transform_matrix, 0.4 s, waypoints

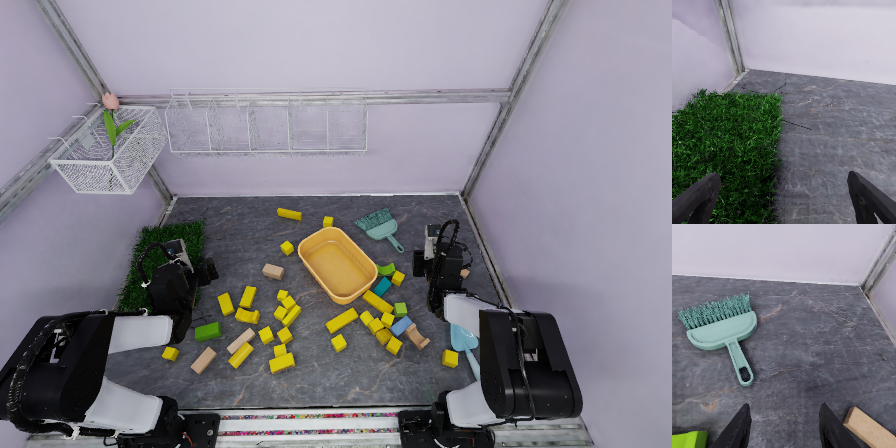R 420 -327 96, 89 -5 -45, -3 -100 6, 48. L 398 342 101, 92 24 -30, 25 -97 -1, 92. Camera -53 -63 790, 64 -1 -77, -2 -100 -1
right matrix: 0.456 -0.026 0.889 0.420 0.045 -0.998 -0.053 -0.327 0.889 0.064 -0.454 0.096; gripper: 0.048
left matrix: 0.291 0.246 0.925 0.398 0.067 -0.969 0.236 0.342 0.954 -0.007 -0.299 0.101; gripper: 0.092

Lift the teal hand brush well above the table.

right matrix: 0.754 0.234 0.614 0.479 0.240 -0.968 0.075 -0.286 0.612 0.090 -0.786 0.098; gripper: 0.042
